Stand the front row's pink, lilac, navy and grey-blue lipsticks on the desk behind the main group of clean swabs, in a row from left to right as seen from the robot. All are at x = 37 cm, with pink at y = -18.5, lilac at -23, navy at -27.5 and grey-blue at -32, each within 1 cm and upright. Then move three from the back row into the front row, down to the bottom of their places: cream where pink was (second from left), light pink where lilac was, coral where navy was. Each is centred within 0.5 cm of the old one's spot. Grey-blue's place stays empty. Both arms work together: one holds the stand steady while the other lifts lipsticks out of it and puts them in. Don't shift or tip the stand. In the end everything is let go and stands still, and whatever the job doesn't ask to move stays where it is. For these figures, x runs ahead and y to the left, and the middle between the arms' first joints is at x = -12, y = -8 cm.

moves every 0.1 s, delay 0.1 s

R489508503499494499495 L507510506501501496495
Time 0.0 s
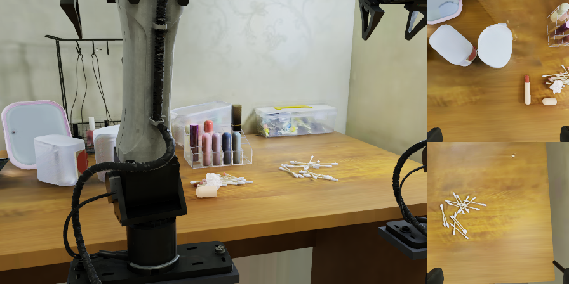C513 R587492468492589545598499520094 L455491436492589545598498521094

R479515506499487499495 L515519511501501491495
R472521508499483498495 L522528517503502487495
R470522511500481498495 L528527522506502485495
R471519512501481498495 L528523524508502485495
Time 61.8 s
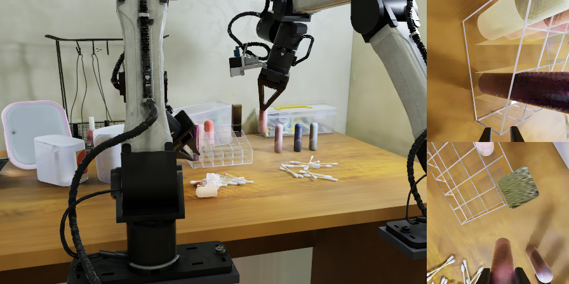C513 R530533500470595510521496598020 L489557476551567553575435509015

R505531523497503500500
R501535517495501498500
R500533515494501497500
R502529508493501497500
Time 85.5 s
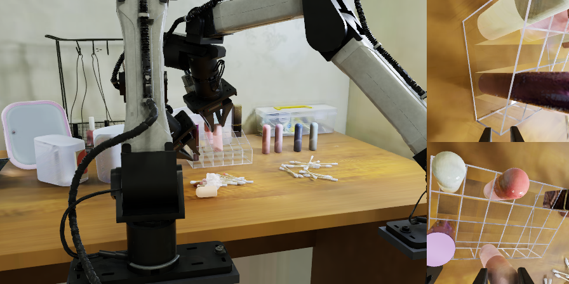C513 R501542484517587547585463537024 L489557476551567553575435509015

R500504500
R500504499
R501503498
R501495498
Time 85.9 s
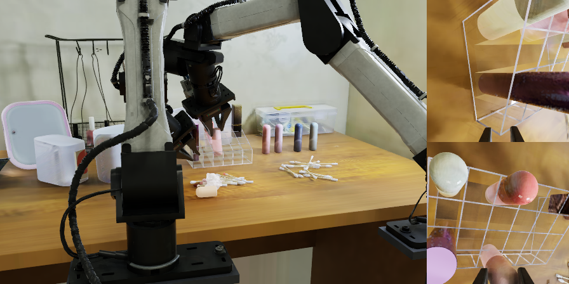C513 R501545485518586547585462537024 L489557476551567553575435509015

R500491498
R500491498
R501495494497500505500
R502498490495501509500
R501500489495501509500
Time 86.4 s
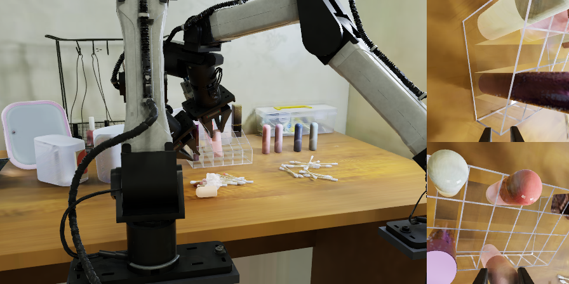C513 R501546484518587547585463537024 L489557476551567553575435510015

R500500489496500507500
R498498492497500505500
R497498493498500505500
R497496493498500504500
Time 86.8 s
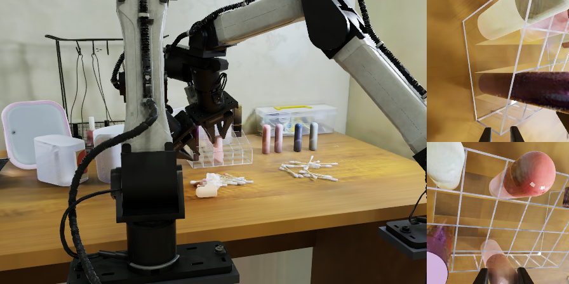C513 R502549483515588544587466537023 L489557476551567553575435510015

R498498493498500504500
R499500494498499503500
R499500495498499503500
R499501495498499503500
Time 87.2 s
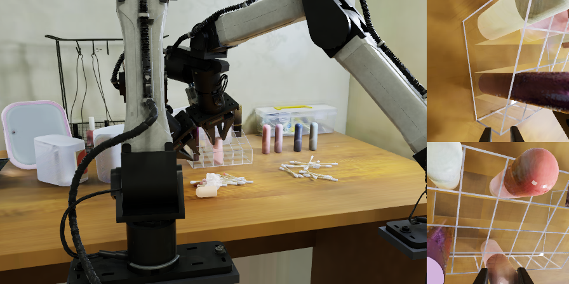C513 R502550483514588544587468537023 L489557476551567553575435510015

R500503496498499503500
R500503496498499502500
R500503496
R500502496
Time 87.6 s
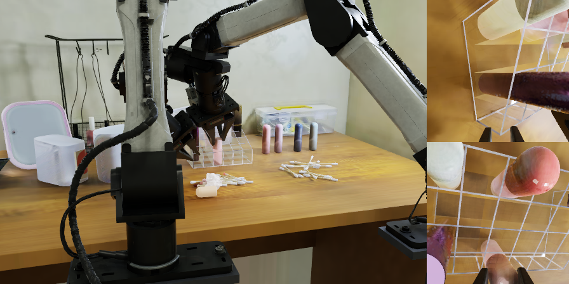C513 R502550483513588545588469536023 L489557476551567553575435510015

R501503496
R501503496
R501503496
R501503496
R500502496
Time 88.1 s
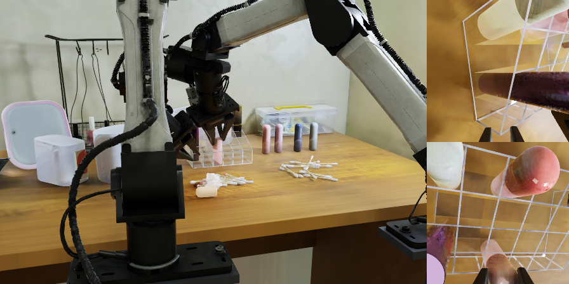C513 R502550483513588545588469536023 L489557476551567553575435510015

R500502497
R500502497
R500502497
R500502497
R500502497
R500502497
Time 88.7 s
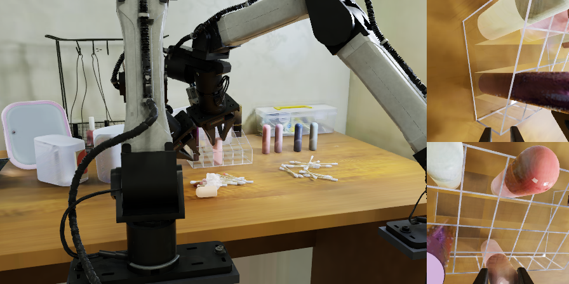C513 R502550483512589545588469536023 L489557476551567553575435510015

R500502498
R500502497
R500502498
R500501498
R500501498499500500514
R500501498499500500511
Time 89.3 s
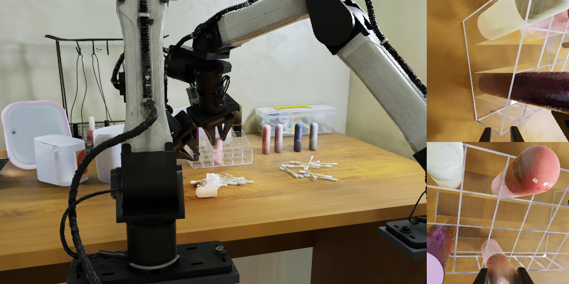C513 R502550483512589544588470537025 L489557476551567553575435510015

R501500499500500499506
R498494505504500500500
R498493507505500500500
R498493508505501500500
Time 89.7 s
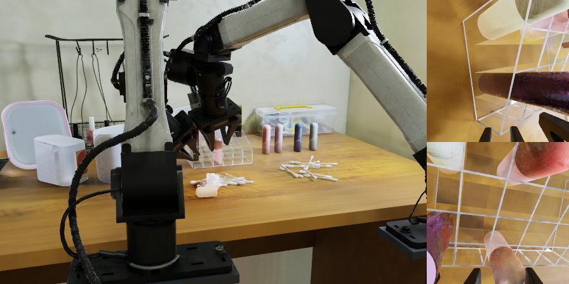C513 R503552481512591539588472539034 L489557476551567553575435510015

R499491509506501500500
R499490511507501500500
R499483511508501501500
R499475510508501502500
R498461510510501504500
R497446511511501507500
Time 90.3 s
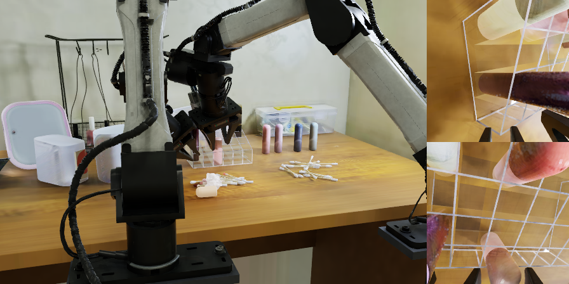C513 R503552482513591541588471538034 L489557476551567553575435510015

R497442514512498508512
R498441515512495508512
R498450515511488505507
R498461514509481502500
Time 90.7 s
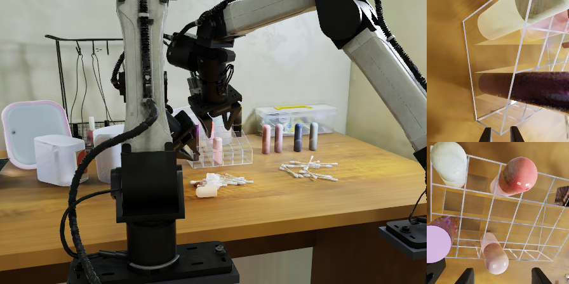C513 R502543483508589545587472540045 L489557476551567553575435510015

R499471515508477501500
R498476516507475501500
R495475517507473502500
R491473517507472504500
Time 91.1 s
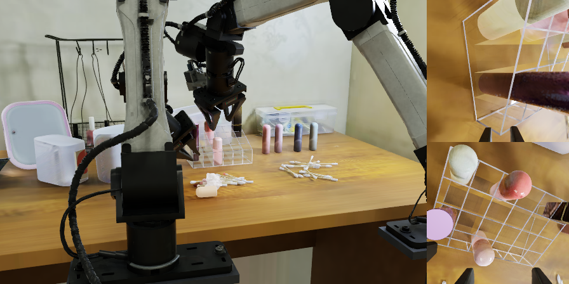C513 R504540484502588547575468557045 L489557476551567553575435510015

R489472516507471504500
R489471516507471505500
R489472516507471505500
R489472516507470505500
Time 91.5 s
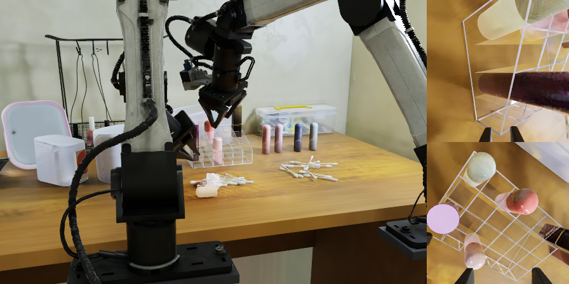C513 R503539487492589546556466576045 L489557476551567553575435510015

R489472517507470505500
R488472517507470505500
R488472516507470505500
R486471516508470505500
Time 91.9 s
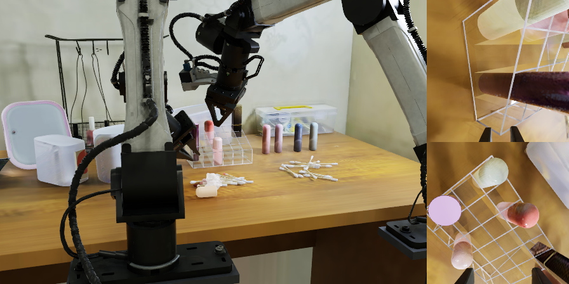C513 R504539490482590541533466588045 L489557476551567553575435510015

R484470516508469506500
R483472517508469506500
R484478517506473506500
R486487516504476505500
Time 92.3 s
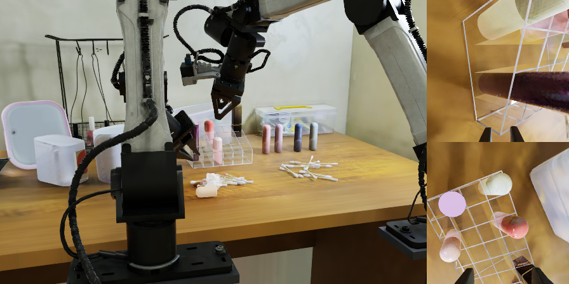C513 R502534493471588537508464593045 L489557476551567553575435510015

R486500515501483504500
R488510512498489503500
R489512510497494503500
R490508509497496504500
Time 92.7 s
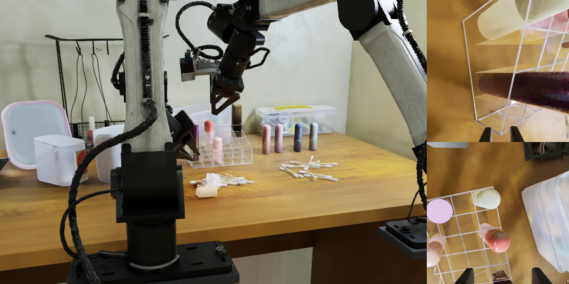C513 R499534497464587533494462592045 L489557476551567553575435510015

R492502508499498504500
R493500508499499504500
R494502508499499503500
R494504509499499503500
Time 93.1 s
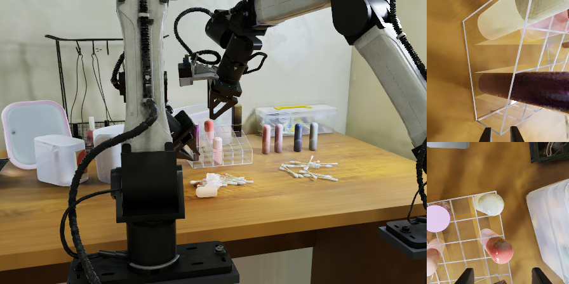C513 R498536498463588531492464593045 L489557476551567553575435510015

R495507509498499502500
R496505508
R496501507499500503500
R497499505500500503500
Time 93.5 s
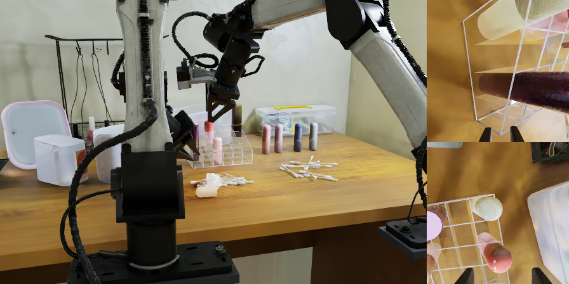C513 R497538499464588530492465593045 L489557476551567553575435510015

R497497505500500504500
R497497505500500504500
R497497505500500504500
R497497505500500503500
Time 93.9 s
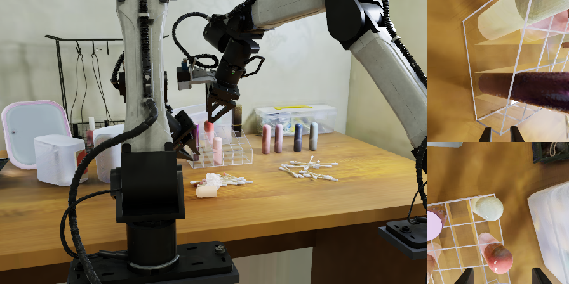C513 R497538499463588529492466594045 L489557476551567553575435510015

R497497505
R496498504
R497499503
R498501502
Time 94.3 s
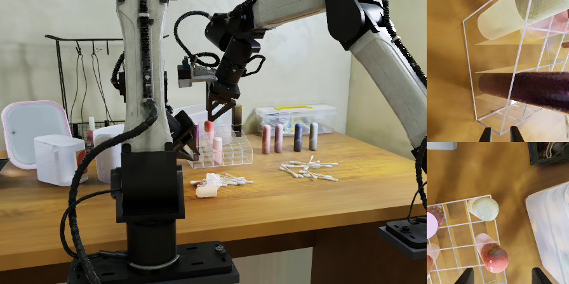C513 R497538499462588529492466594045 L489557476551567553575435510015

R498500502
R498499502
R498498502
R499498502
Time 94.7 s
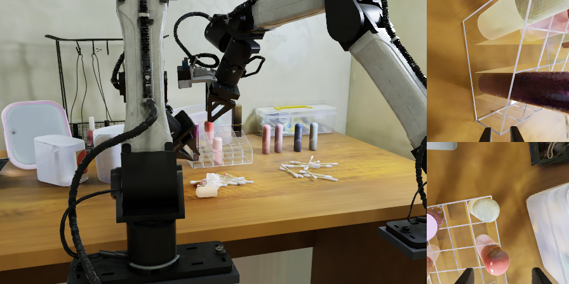C513 R497538499462588529492466594045 L489557476551567553575435510015

R499499502
hold
hold
hold
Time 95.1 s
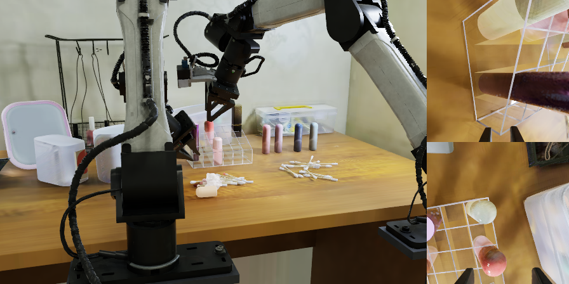C513 R497538500461587529493465593045 L489557476551567553575435510015

hold
R500503500
R499506500
R499509500499500499500
R499513499498500498500
R500512498498500497500
R500510498498500498500
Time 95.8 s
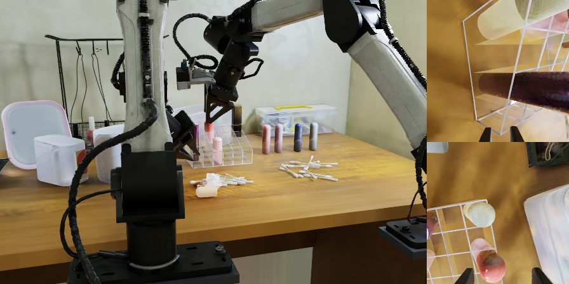C513 R496540501461588529492466594045 L489557476551567553575435509015

R501507498
R501506498499500498500
R501508498
R501509497498500497500
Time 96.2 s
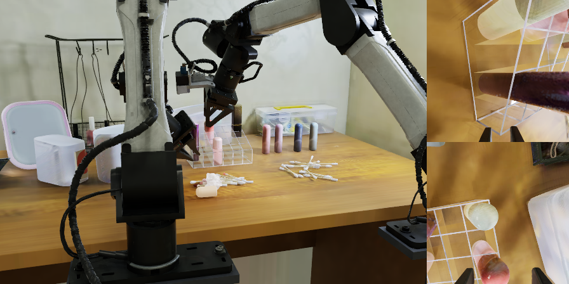C513 R496542501462588528492466594045 L489557476551567553575435509015

R501508497
R501505498
R502503497
R502502496
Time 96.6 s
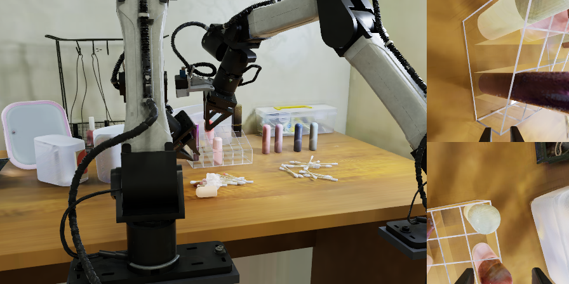C513 R496543501463588528492467594045 L489557476551567553575435509015

R503502496
R503503496
R503503496
R503503496
R503502496
R503503496
R503502497
R502502498
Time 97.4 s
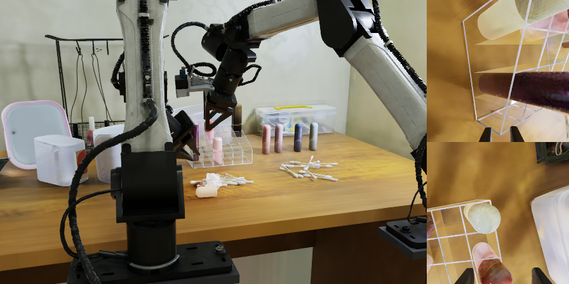C513 R496543501463589527492467594045 L489557476551567553575435509015

R502501498
hold
hold
hold
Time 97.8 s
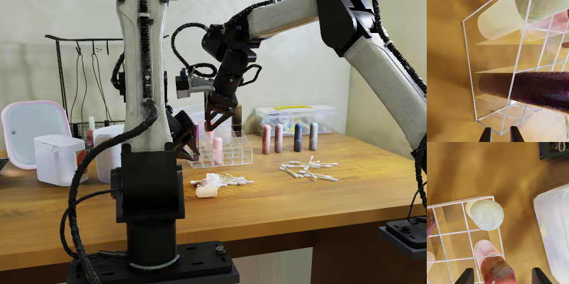C513 R497544501464589527492468594045 L489557476551567553575435509015

hold
R500501500500500500495
R500501500500500500495
R500501500500500500490
R500501500500500500490
R500501500500500500490
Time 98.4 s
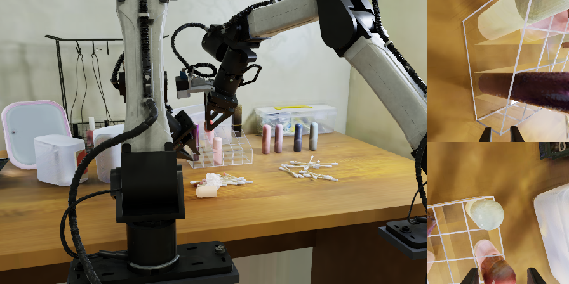C513 R497544501464589527492468594036 L489557476551567553575435509015

R500501500500500500490
R500501500500500500490
R499501501501500501490
R499500501501500501490
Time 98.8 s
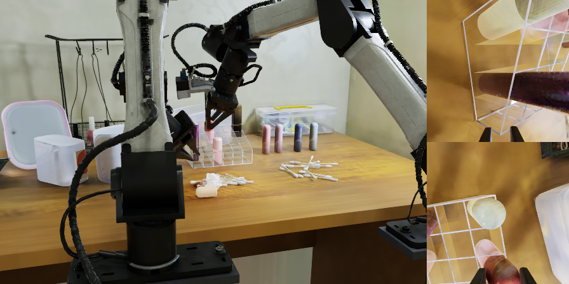C513 R497544500465590527492469595026 L489557476551567553575435509015

R499500501501500501495
R499498499500500501495
R500496498500499501495
R501492498501499501505
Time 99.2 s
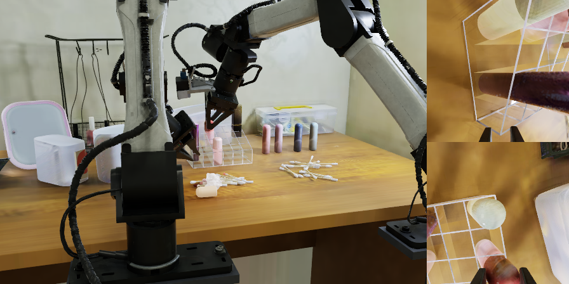C513 R497544500464590527492468595026 L489557476551567553575435509015

R501488497
R501480497502500502500
R501473497503500503500
R502463496504500504500
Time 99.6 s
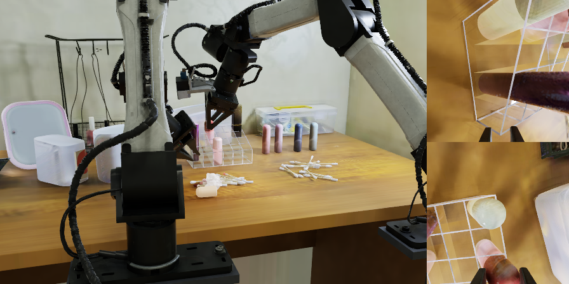C513 R497544500464589527492468594026 L489557476551567553575435509015

R503453496505500505500
R503443496507500507500
R504436495508499508500
R503445495507499507500
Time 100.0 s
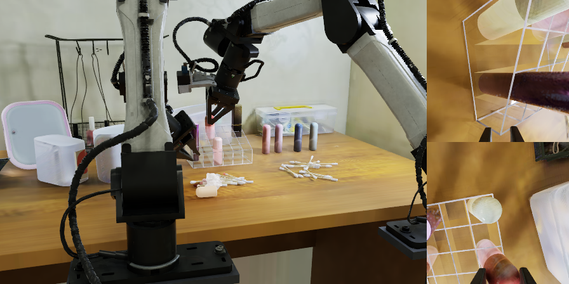C513 R497539500463588529492466594026 L489557476551567553575435509015

R502459495505499505500
R501473495503499503500
R501479496
R502479496
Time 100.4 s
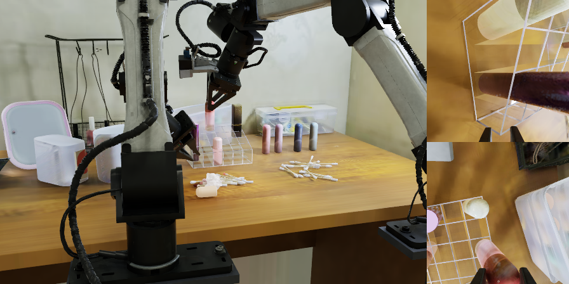C513 R497532500460586532494462592026 L489557476551567553575435509015

R502479496
R501479497502500503500
R500480498502500503500
R499486499
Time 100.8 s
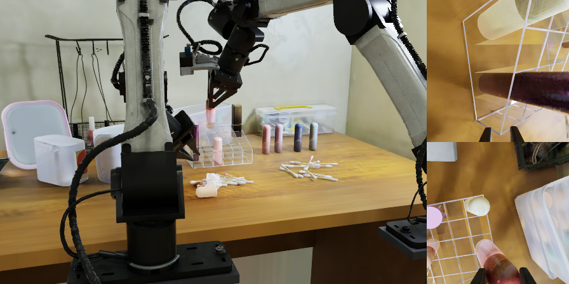C513 R498529499459585533494462592026 L489557476551567553575435509015

R499494500
hold
R498500501
R497499501
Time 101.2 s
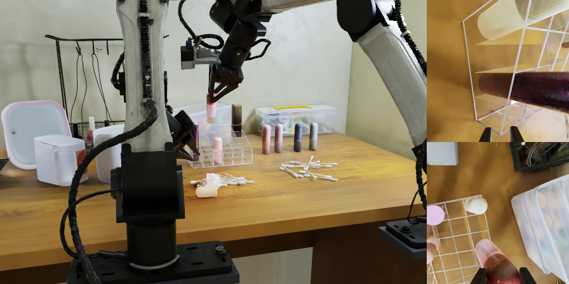C513 R498527499459585534494461592026 L489557476551567553575435509015

R497499501
R498500501
R498502500
R499503500
R499503500
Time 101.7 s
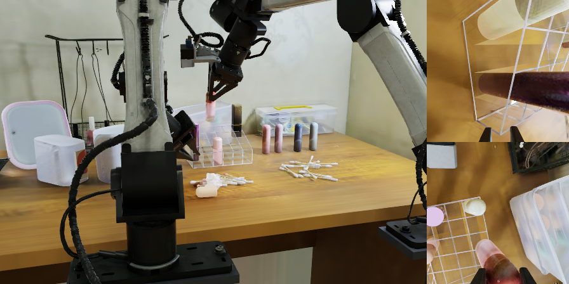C513 R498526499458584534494460592026 L489557476551567553575435509015

R500503501
R500503501
R508498491500497497500
R515494480500494494500
R523495468499492493500
R530495459498491494500
R523494469498493496500
R519500470498493498500
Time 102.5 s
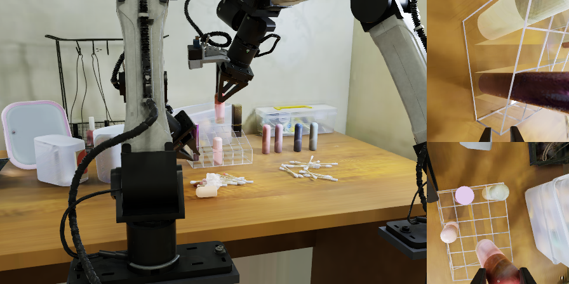C513 R504525491460587530487463592026 L489557476551567553575435509015

R516508473497493498500
R515512475497494498500
R507512487500495500500
R501512495502496501500
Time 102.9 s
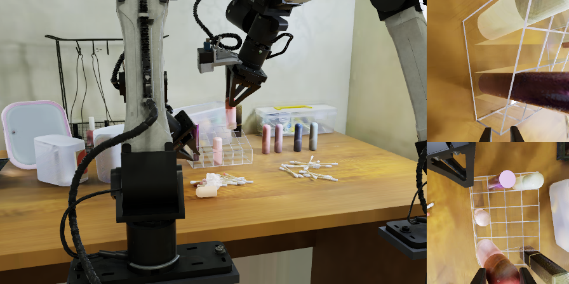C513 R509528482462589524481467593026 L489557476551567553575435509015

R499514499502496502500
R498509501503497502500
R497507502503498502500
R497507503503498502500
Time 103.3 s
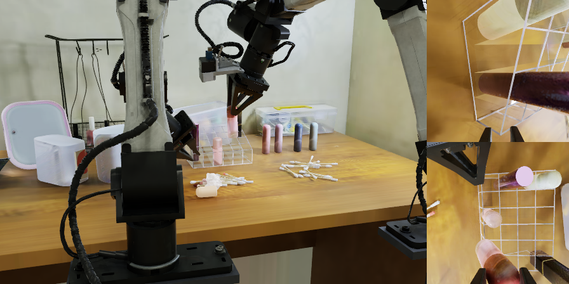C513 R510532481461590522479468592026 L489557476551567553575435509015

R498508503503499502500
R499507502
R498507502
R498507503
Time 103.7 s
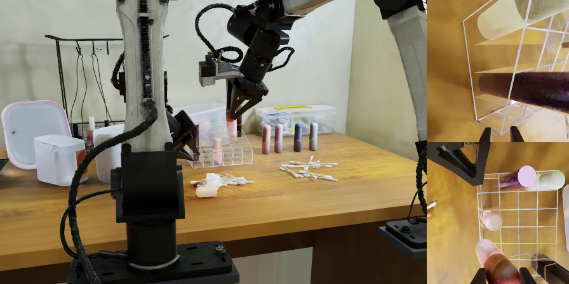C513 R509534481461589523479467592026 L489557476551567553575435509015

R498509504
R499510503
R499508502
R499508501
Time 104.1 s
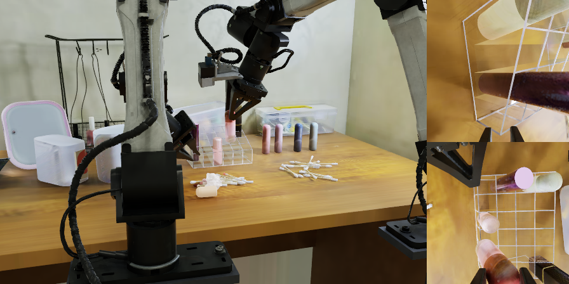C513 R509535482460588524479466592026 L489557476551567553575435509015

R500508500
R500508500
R500508499
R500507500
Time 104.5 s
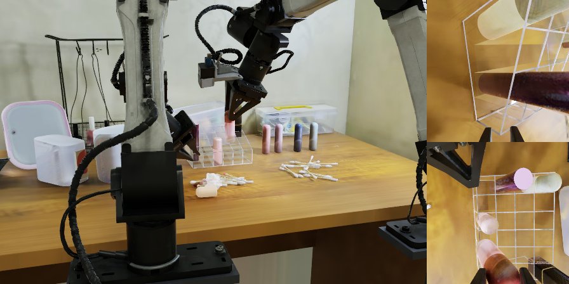C513 R509535482459588524479465591026 L489557476551567553575435509015

R500504500
R499502501
hold
hold
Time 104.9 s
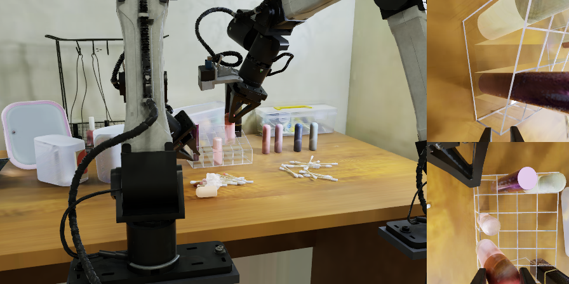C513 R509536482459588524478465591026 L489557476551567553575435509015

hold
R500502499
R500501501
R499501503501500501500
R499503504
R498505504502501501500
R499508503
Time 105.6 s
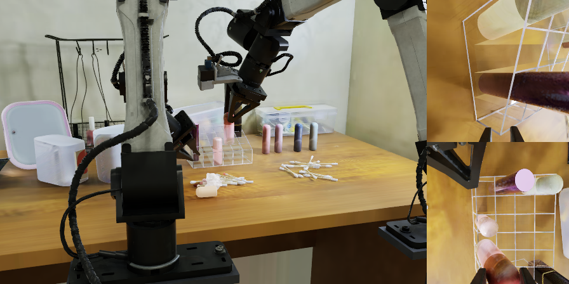C513 R508536483458587525478464591026 L489557476551567553575435509015

R500510502
R500509503
R500507503
R500505503
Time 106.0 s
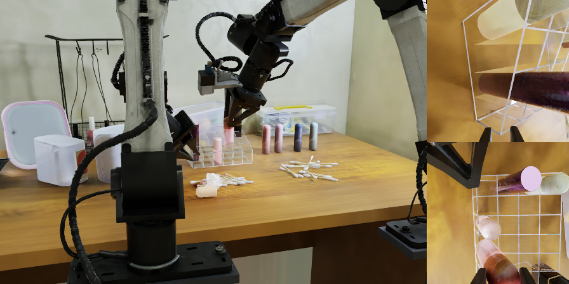C513 R508539483458587525478463590026 L489557476551567553575435509015

R500504502
R500503502
R501503502
R501503502
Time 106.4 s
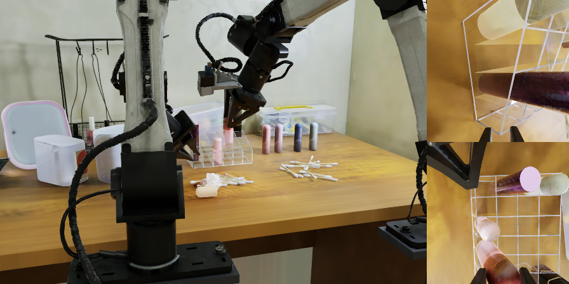C513 R508539483457587526478462590026 L489557476551567553575435509015

R501503502
R501503501
R501503501
R501503501
R501503501
R501503501
R501503501
R501503501
R501502501
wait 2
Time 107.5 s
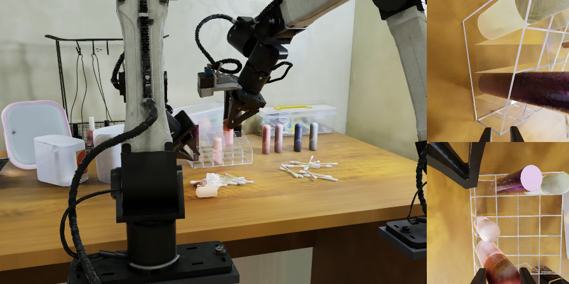C513 R508540483458587526478463590026 L489557476551567553575435509015

hold
hold
R499499503502500501500
R498498505
R498498505
